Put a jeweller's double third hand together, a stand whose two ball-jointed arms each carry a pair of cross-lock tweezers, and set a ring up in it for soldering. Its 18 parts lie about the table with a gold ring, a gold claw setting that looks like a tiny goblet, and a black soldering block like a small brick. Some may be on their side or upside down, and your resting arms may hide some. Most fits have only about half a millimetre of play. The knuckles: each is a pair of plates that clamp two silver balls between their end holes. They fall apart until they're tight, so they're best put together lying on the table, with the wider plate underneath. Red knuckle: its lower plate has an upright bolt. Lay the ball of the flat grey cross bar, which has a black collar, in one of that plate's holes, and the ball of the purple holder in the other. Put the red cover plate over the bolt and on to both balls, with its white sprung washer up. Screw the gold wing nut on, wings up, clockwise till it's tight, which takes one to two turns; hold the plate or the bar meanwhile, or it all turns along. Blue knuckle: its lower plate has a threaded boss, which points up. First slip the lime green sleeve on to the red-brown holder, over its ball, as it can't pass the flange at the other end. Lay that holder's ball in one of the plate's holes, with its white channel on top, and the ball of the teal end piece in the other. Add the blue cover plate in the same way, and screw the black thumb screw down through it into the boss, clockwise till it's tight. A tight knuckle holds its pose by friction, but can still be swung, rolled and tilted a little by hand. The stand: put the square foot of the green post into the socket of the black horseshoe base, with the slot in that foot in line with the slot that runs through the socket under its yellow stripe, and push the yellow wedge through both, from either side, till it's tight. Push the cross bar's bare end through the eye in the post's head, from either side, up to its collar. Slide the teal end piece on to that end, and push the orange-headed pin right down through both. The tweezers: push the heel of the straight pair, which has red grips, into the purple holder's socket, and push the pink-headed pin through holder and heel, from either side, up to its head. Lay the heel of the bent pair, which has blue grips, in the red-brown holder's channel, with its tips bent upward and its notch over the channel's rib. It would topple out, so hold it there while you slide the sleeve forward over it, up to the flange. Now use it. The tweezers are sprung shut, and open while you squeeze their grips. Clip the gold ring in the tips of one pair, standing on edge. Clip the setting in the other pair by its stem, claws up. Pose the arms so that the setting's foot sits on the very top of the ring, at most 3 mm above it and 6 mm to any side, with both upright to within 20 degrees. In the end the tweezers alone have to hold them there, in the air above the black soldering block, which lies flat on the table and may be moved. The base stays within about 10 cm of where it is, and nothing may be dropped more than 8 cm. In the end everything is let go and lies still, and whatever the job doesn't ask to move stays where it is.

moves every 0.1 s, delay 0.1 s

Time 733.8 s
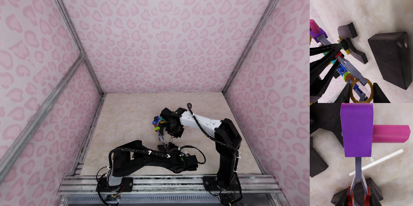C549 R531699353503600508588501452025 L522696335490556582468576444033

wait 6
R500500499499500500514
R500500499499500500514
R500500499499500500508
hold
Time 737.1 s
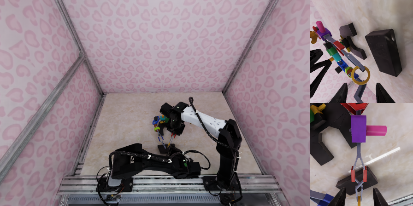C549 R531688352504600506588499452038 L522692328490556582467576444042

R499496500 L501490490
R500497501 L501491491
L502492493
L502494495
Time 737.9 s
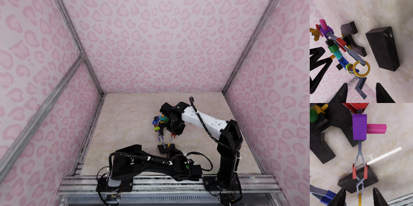C549 R530686351503600507587501452038 L522690326490556582468576444042

L502498497
hold
hold
hold
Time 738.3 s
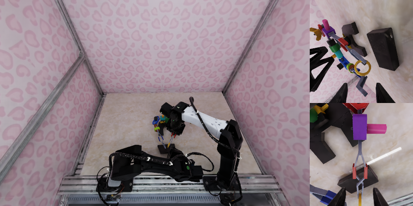C549 R530686351503600507587501452038 L523689325490556582469577444042

hold
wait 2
R495508492501499501495
R491515484501499501495
R492515484
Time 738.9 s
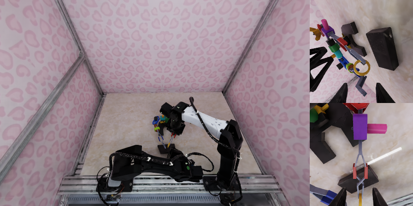C549 R530687351503600508588501452036 L523689325490556582469577444042

R491518484
R492518488
R493519488502502501500
R494518491502501501495
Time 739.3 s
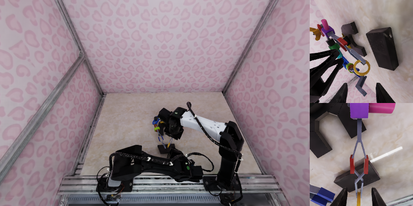C549 R527691345502600507588501453034 L523689325490556582469577444042

R496517496502501501495
R497515500
R499512501
R500512501
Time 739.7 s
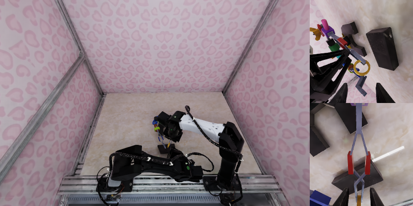C549 R526695344501600508588503452030 L523689325490556582469577444042

R501514500
R502516500
R502517500
R502515500
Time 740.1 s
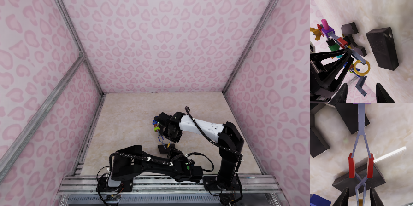C549 R526696344500600509588504452030 L523689325490556582469577444042

R503513500
R503511500
R503510500
R504510499
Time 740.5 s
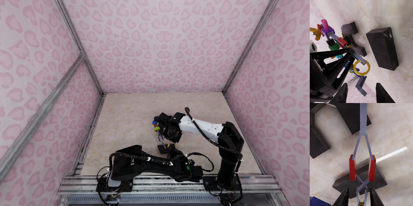C549 R525697344500600510588505452030 L523689325490556582469577444042

R504510499
R503509499
R502507500
R501505501
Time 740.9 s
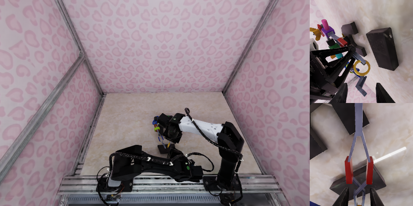C549 R526699344500600510588504452030 L523689325490556582469577444042

R501505500
R501504500
R501503499
hold
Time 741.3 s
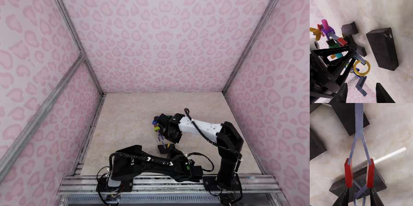C549 R526699344501600510588504452030 L523689325490556582469577444042

hold
R500500500500501500489
R500500500500501500489
R500500500500501500494
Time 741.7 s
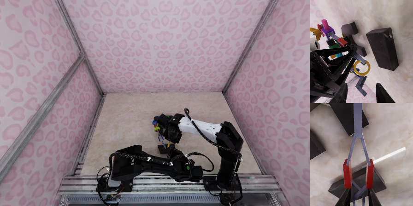C549 R526700344502600509588503452022 L523689325490556582469577444042

hold
hold
hold
R500500500500500500494
R500500500500500500494
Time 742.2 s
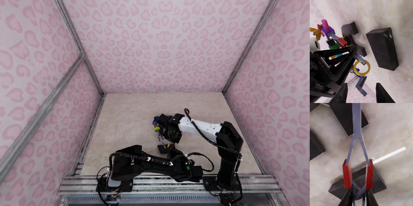C549 R526700344502600509587503451018 L523689325490556582469577444042

hold
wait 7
R502500499500498500500
R505500497500496500500
R507500496500494500500
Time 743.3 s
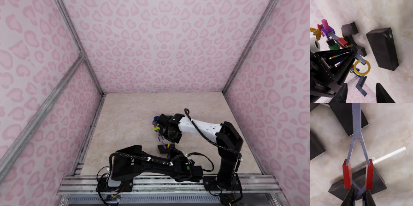C549 R526700344502600509587503452015 L523689325490556582469577444042

R509499495499492500500
R508498495499493500500
R506498495499495500500
R505498495499496500500
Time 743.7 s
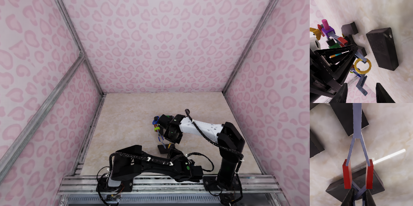C549 R527700344501599510589504455015 L523689325490556582469577444042

R505498495498497500500
R505498495498497499500
R505498495498497499500
R505498495
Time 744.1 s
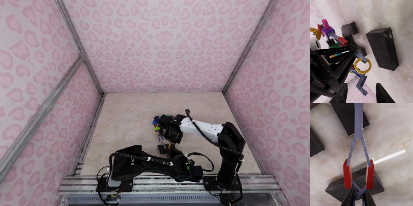C549 R527700344500599511590504457015 L523689325490556582469577444042

R505498495
R504498496
R503498496
R503498496
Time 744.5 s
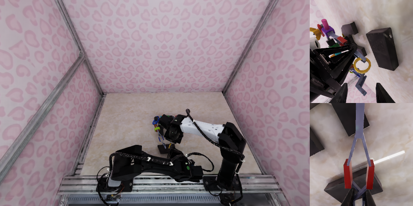C549 R528700344500599511591504458015 L523689325490556582469577444042

R503498496
R502498496
R502499496
R502499496
R502499497
R502499497
R502499498
R502499498
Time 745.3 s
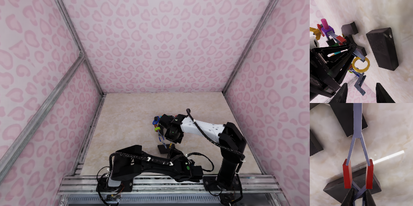C549 R528700344501599510591504458015 L523689325490556582469577444042

R502500498
R501500498
R501500498
R501500498
R501500498
R501500498
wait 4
R500500499
R500500500
hold
hold
R499501500500500500512
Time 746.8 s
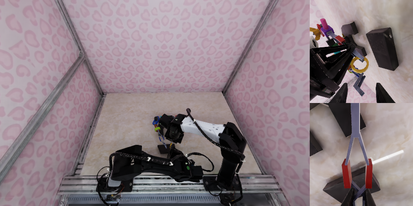C549 R529699344501599510590503457015 L523689325490556582469577444042

R499501500500500500512
R498501502501500501507
R494501504502500503500
R494501504502499503500
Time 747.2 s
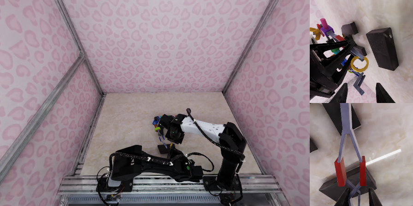C549 R530699343503600508590501457026 L523689325490556582469577444042

R494501504502499503500
R495488503502499503500
R495476502502499503500
R495463502503500503500
R496454502503500503500
R496464504504500503500
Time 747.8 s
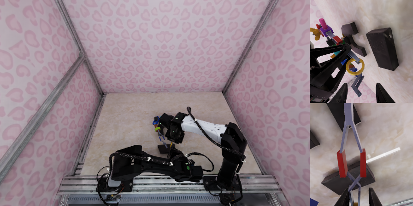C549 R529694341503600506591500458026 L523689325490556582469577444042

R496478507504501503500
R494490510505501503500
R490494513506501505500
R487493515507501506500
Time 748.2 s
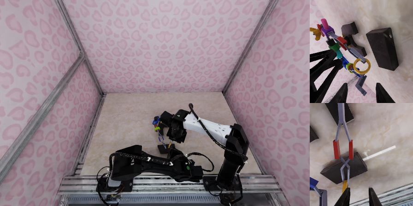C549 R532689339505600503591496458026 L523689325490556582469577444042

R486494516507501506500
R487494516507501506500
R489495514506501505500
R493498511505501503500
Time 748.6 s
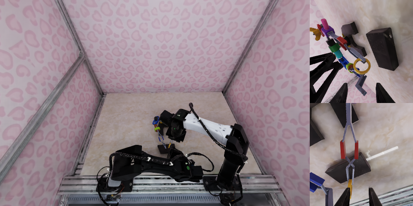C549 R530688340502600506591500458026 L523689325490556582469577444042

R497499508503501502500
R499499505
R501500502
hold
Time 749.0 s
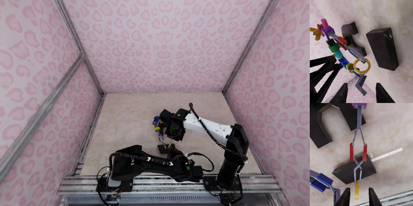C549 R528687342500600509591504458026 L523689325490556582469577444042

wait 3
R500510501500501499500
R499518502500502499500
R498522502500503499500
R500526501499503498500
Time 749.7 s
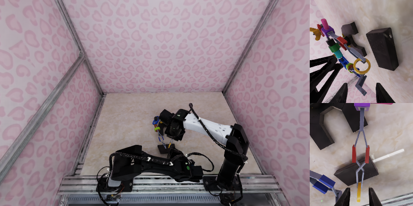C549 R527688343499599511590506457026 L523689325490556582469577444042

R500525502499503498500
R500526502499502497500
R501524501498502497500
R502523500498501497500
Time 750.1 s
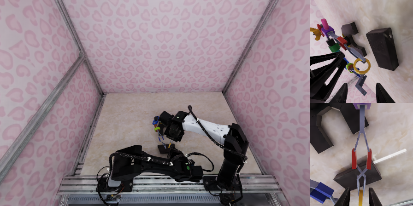C549 R527692344499599512589507455026 L523689325490556582469577444042

R502522500498501497500
R503523499498500497500
R503523499498500497500
R504521499498500497500
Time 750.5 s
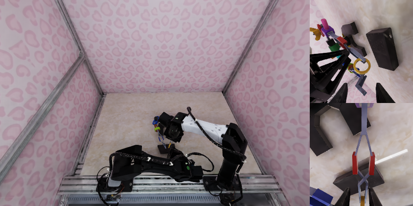C549 R526695344498599512589507455026 L523689325490556582469577444042

R503518499498500497500
R504515499497500497500
R504515498497500496500
R505515497497500496500
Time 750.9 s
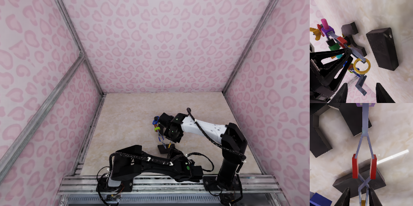C549 R526696345498599513589508455026 L523689325490556582469577444042

R504514497497500496500
R504511497497500497500
R503507498
R502503498
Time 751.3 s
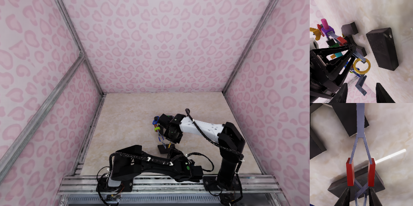C549 R527699344501599511589504454026 L523689325490556582469577444042

hold
hold
R499500500500500500492
R499500500500500500492
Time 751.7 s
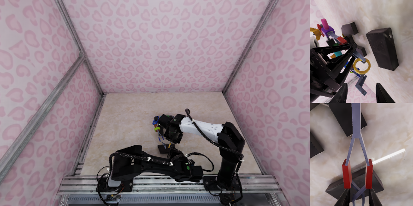C549 R527700344501599510589504454025 L523689325490556582469577444042

R499500500500500500495
R500500500
R500499500
hold
R500499500500500500495
R499499500500500500495
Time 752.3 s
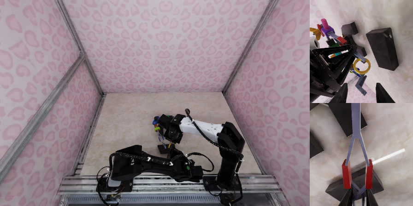C549 R527700344501599510589503454018 L523689325490556582469577444042

hold
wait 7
R503499499500498500500
R505499498500495500500
R505499498500495500500
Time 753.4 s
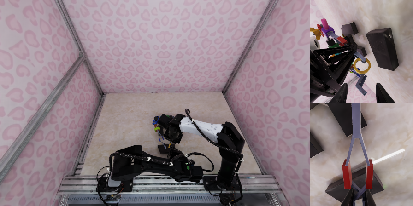C549 R527700344502599510589503454015 L523689325490556582469577444042

R507499496500493500500
R510500495500492501500
R512499494501491501500
R514499493500490500500
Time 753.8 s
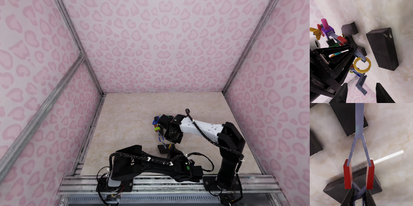C549 R528700344501599511591504459015 L523689325490556582469577444042

R513499493499492500500
R511499493499494499500
R510500493498496499500
R510500493498497498500
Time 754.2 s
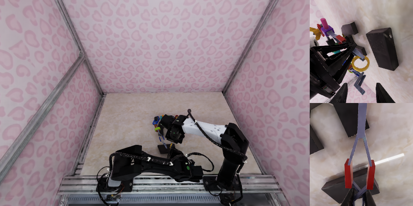C549 R529700344499599512593506463015 L523689325490556582469577444042

R510500493498497498500
R510500493498497498500
R509500493498498498500
R508500493498499498500
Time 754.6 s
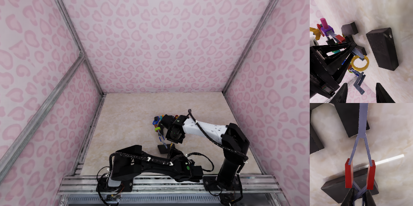C549 R529700344498599513593506465015 L523689325490556582469577444042

R508500492497499498500
R508501493497500497500
R507501493497500497500
R507501493497500497500
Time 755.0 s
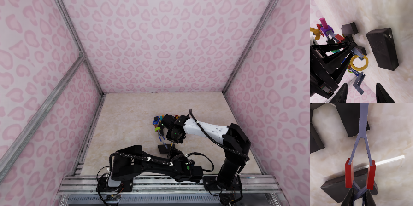C549 R529700344497599513594507466015 L523689325490556582469577444042

R507501493497500497500
R506501493497500497500
R506501493497501497500
R506501493497501497500
R506501494497501497500
R506502494497501497500
R506501494497501497500
R506502494497501497500
R506501494497501497500
R506501494497501497500
R506501494497500498500
R505501495497501498500
R505501495498501498500
R505502495498500497500
R505502495498500497500
R505502495498501498500
R505502495498501498500
R505502495498501498500
R505502495498501498500
R505502495498501498500
R505502495498501498500
R507502495498499498500
R510502494498497498500
R512502494498495498500
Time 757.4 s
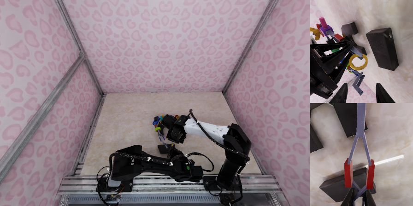C549 R530699344498599513594506466015 L523689325490556582469577444042

R512502493498494498500
R508503494498495498500
R505503495498496499500
R503504496498498499500
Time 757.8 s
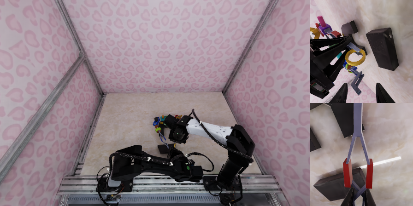C549 R533699343498599513595506470015 L523689325490556582469577444042

R503504496
R502504496
R502504496
R502504496
R502503496
R502503496
R501503496
R501503496
R501503497
R501503497
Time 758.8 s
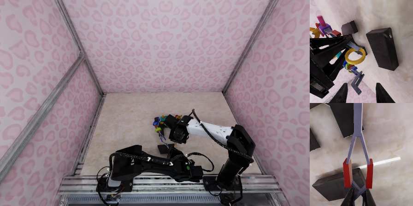C549 R534699343498599513595505471015 L523689325490556582469577444042

R501503497
R501502498
R500500500500500500500
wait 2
R500500500500500500512
R500500500500500500512
R499499501501500501507
R496498504
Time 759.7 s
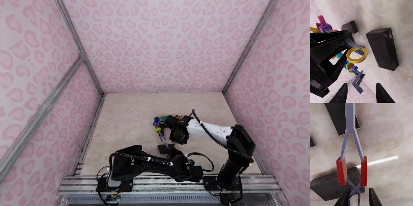C549 R535700342500599511596503471027 L523689325490556582469577444042

R495498504
R495498504
R496486503
R496473502
R497461501502500502500
R497454500502501502500
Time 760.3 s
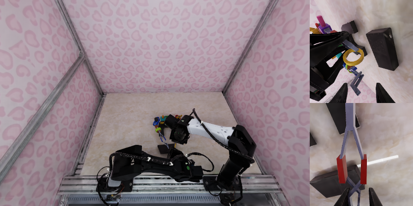C549 R535697341499600510596503471027 L523689325490556582469577444042

R496464502504501502500
R493476507506501504500
R485487514508501506500
R479490520509501508500
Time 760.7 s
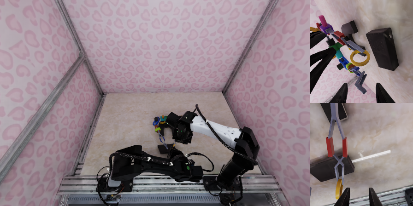C549 R540689336505600504596496472027 L523689325490556582469577444042

R476491522510501510500
R474491524511501510500
R475492523511501510500
R478495521510501509500
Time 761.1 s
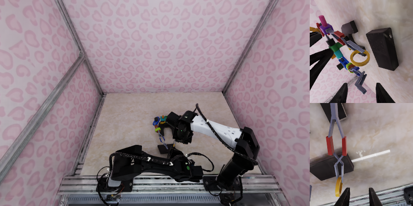C549 R539687337504600505596497472027 L523689325490556582469577444042

R484498517508501507500
R488499513506501505500
R492500509504501503500
R495500506
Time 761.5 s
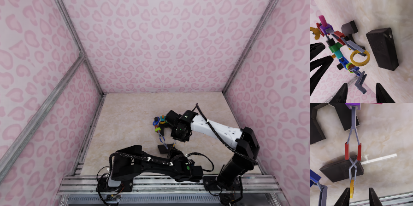C549 R535686340499599511596504471027 L523689325490556582469577444042

R497500503
hold
hold
R501503499
